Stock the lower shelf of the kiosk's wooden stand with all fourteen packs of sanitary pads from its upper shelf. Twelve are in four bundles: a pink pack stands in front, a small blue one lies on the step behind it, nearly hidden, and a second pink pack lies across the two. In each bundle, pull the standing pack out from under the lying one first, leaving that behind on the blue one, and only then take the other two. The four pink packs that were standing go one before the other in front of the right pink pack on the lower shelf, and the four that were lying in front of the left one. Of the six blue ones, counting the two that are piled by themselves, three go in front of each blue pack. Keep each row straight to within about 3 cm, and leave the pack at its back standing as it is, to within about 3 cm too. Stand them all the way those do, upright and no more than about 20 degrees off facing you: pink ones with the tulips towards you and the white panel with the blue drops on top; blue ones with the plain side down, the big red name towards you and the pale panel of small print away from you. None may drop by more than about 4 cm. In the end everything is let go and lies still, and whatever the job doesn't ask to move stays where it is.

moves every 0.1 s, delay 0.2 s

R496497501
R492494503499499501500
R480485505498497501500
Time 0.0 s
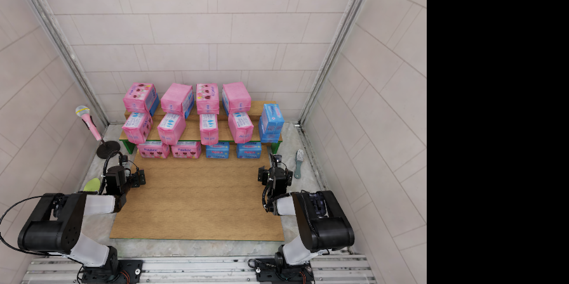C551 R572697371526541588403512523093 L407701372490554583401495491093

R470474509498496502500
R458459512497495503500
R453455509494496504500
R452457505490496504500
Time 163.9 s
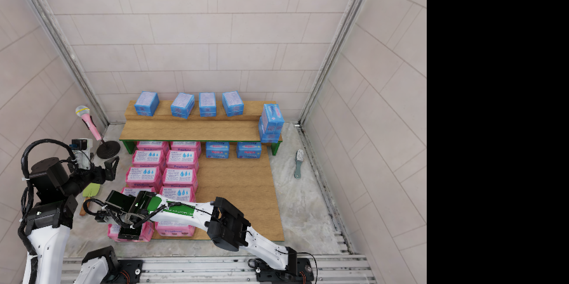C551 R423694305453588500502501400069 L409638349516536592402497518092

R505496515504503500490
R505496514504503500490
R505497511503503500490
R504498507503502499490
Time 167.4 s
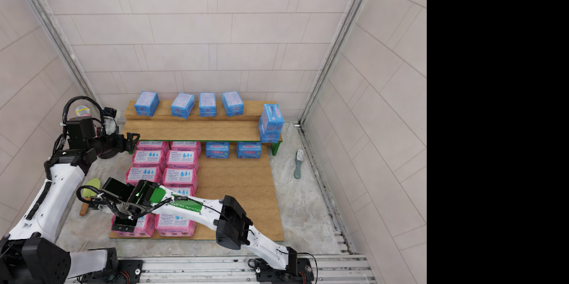C551 R422678310447584507498507400081 L420642378529551581405503531092

R511490493498506502500 L514490530503498501500
R511488494497508504500 L513491529504497501500
R514492496496511505500 L516490529505497501500
R521497496494513505500 L525490535505498502500
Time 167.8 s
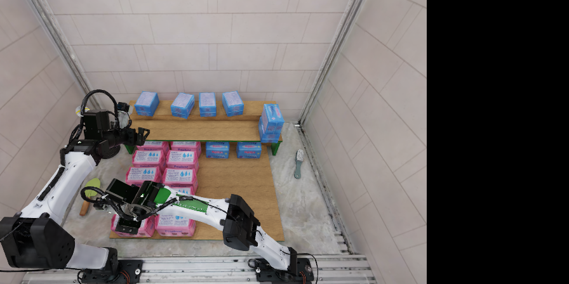C551 R426677309448585507493504400081 L427644386530554579406503533092

R514497497495511504500 L518490528505498501500
R511495501495512505500 L517492528505497501500
R511498505493513504500 L519491528505497501500
R518505506491515502500 L526491534505498501500
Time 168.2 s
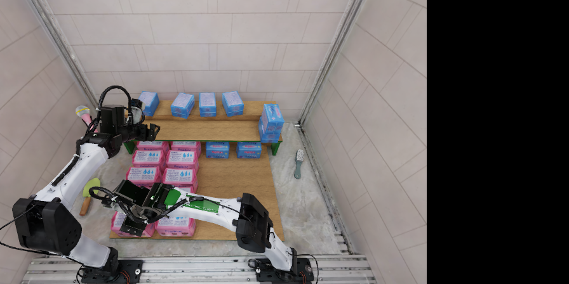C551 R432674307444582508483498401081 L436647393530556577406503535092

R514504505493512501500 L521491526505498500500
R514502510492513502500 L518494527505497500500
R514500513492514502500 L517494530505496500500
R518501515490515502500 L524494537505497501500
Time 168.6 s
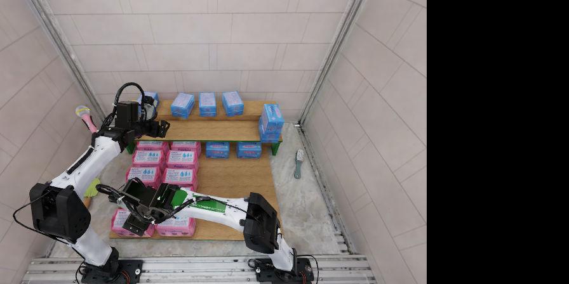C551 R435674308442581510472492404081 L445649400531557576407502536092

R521497519488518503500 L525500540505497501500
R522493521487520504500 L521505540505496502500
R517494516489516503500 L511502532505495501500
R518491517488517504500 L506499530505495501500
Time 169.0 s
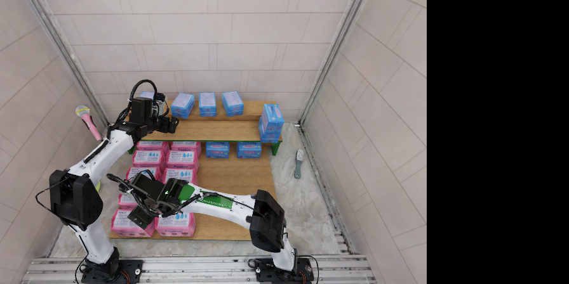C551 R439672314441580513459484410081 L454652409530557577407501536092

R520491519487518504500 L504496528506495500500
R524490523485521504500 L503492525506496500500
R526490526485523504500 L502494519505497500500
R527494524483523504500 L500493514505497500500
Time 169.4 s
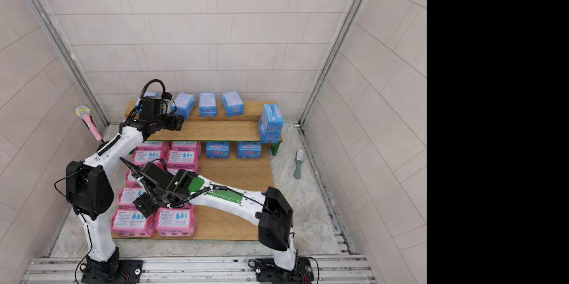C551 R444667321439577516445473421081 L457656416527557577406499534092

R527498520482522503500 L499490511505497500500
R527502519482522502500 L499489510505498500500
R526504519481523502500 L499489509505498500500
R526504518481523502500 L499489509505498499500
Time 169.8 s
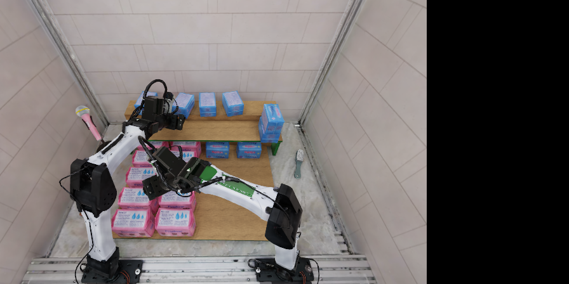C551 R450661331437575521431459440081 L458657418526557578406499533092

R527502519482523503500 L499490509505498499500
R527500519482523503500 L500491508504498500500
R525498517484522504500 L500494506
R520499511487517502500 L500497503
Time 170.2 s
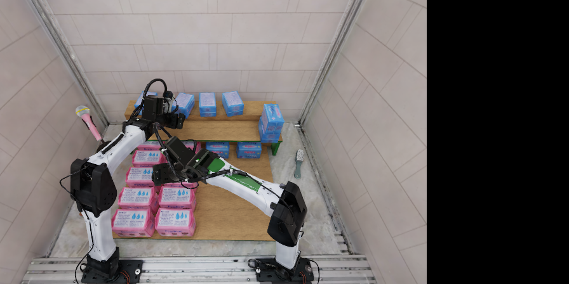C551 R456659339438575524423448464081 L458656419526555580405498532092

R516499508489514502500
R514499506490512502500
R514497507491511502500
R512496506492509502500
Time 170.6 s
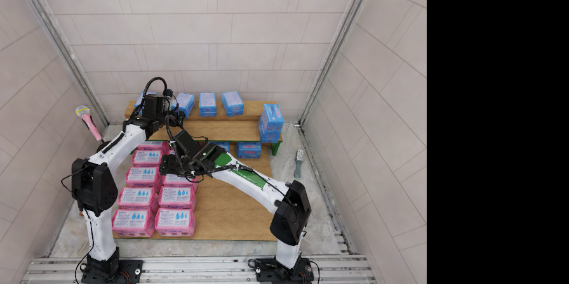C551 R461658344440575527420442484081 L457654420525553581405498531092

R511496505493508501500
R510496503494507501500
R510498503494507501500
R510499502495506500500
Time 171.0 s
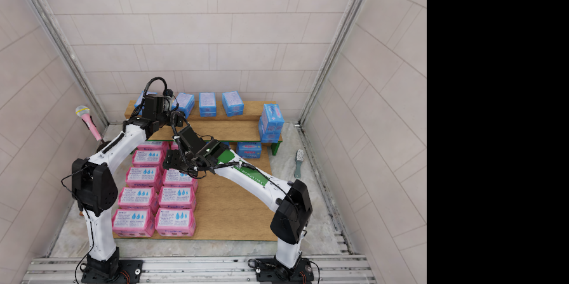C551 R464657347440575528421439494081 L458654420525553581405497531092

R509499502495506500500
R508499501496505500500
R507499500497504500500
R506499500497503499500
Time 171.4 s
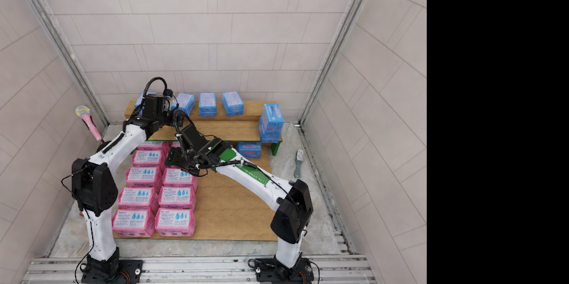C551 R465656349441575529422438501081 L458654420525553581405497531092

R505500499498502499500
R505500499
R505502499
R505502499
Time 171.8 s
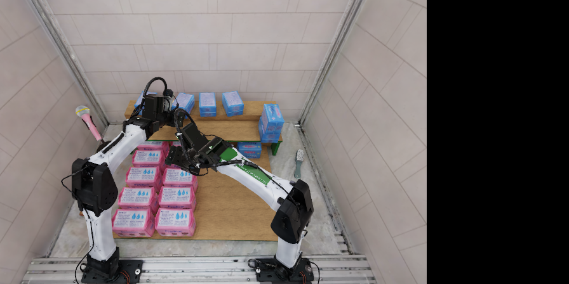C551 R466656349441575529422437503081 L458654420525553581405497531092

R505502499
R503501499
R502500499
hold
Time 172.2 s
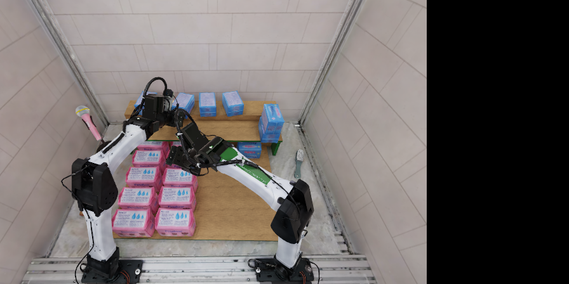C551 R466656349441576529422438504081 L458654420525553581405497531092

hold
hold
hold
L501503505
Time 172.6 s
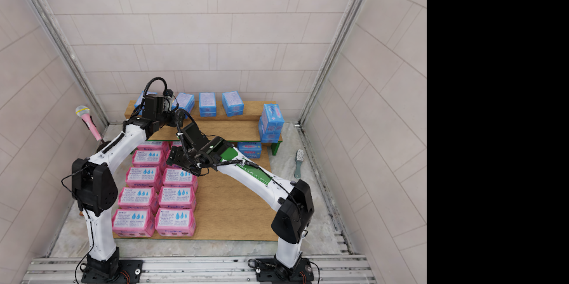C551 R467656349442576529421438505081 L458655420525554581405497531092

L503505509
L506511519
L507513524
L506511521
L505510517
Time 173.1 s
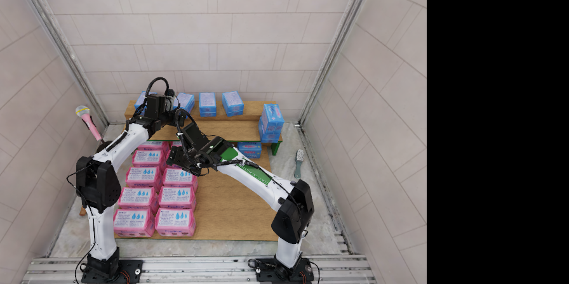C551 R467656349442576529421438505081 L459657424525554581405498531092

L504505514
L504502514
L503502512
L502504509
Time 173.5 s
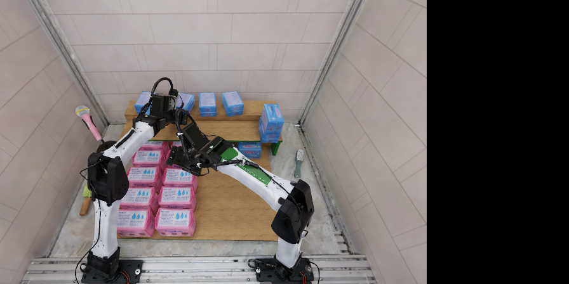C551 R467656349442576529421438505081 L461661430525554580405498531092

L501503506
L501503506
L501502507
L502503508
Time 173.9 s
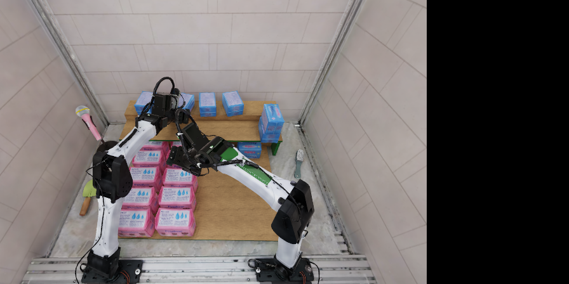C551 R467656349442576529421438505081 L462663433525554581405498531092

L501503507
L500503504
L500501502
hold
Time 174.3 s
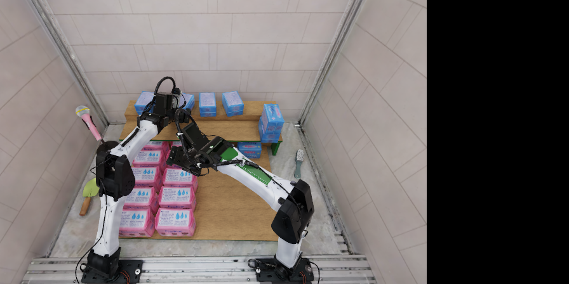C551 R467656349442576529421438505081 L462664435525554581405498531092

L499498501
L499498501
hold
hold
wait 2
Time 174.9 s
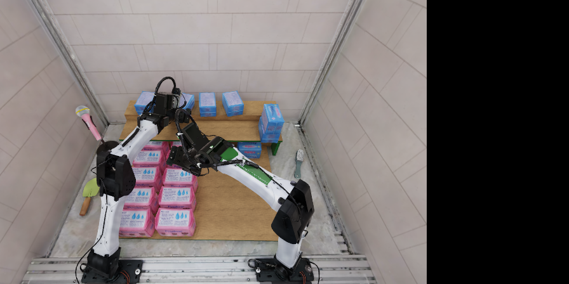C551 R467656349442576529421438505081 L462664435525554581405498531092

hold
hold
R500500500500500500512 L499501500500500500460
R501499500499501501512 L499500500500500500460
R505498501498503502507 L500500500500500500460
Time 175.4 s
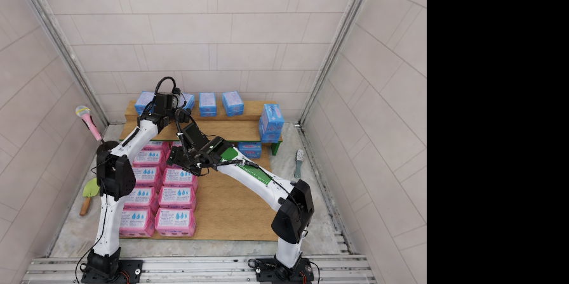C551 R467656349442576529421438505084 L462664435525554581405498531084

R510496501497506503500 L500500500500500500460
R515495502495508504500 L500499500500500500460
R517497501494510504500 L499498500500500500460
R517500501493511504500 L500491499
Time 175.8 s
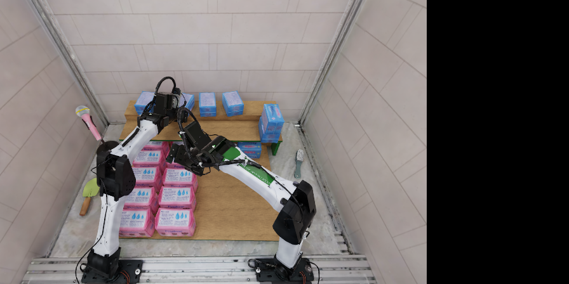C551 R469654350441575530423437507092 L462664435525554581405498531071

R517502500492511504500 L500483498
R517502500492511505500 L499473495500501499490
R517501501492511505500 L497464492500501498490
R516501501492511505500 L492465480497503496490
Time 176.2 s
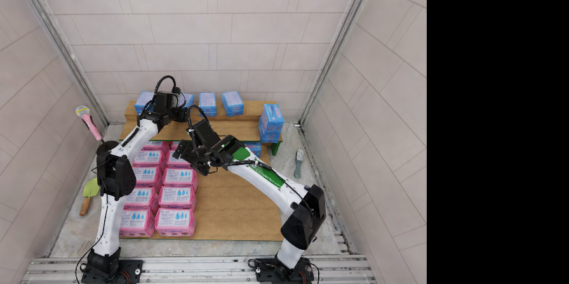C551 R474651350441574533428434519092 L462662435524555580405498531071

R515501501492511505500 L489469468494505493490
R510504500493508504500 L488476470494504494490
R509505500494507503500 L488469463494505492490
R509505500494506503500 L493462459496506490490
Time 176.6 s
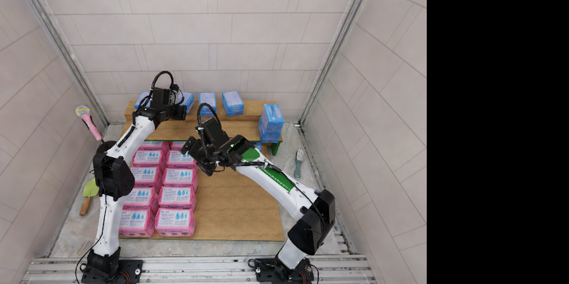C551 R480649351441572536434431530092 L461659431527559576406501533071

R510505500494507503500 L495465449494508489490
R512504500494507503500 L502467446493509488490
R511503499494508504500 L508470447493509488490
R511504499494508504500 L513475447493510487490
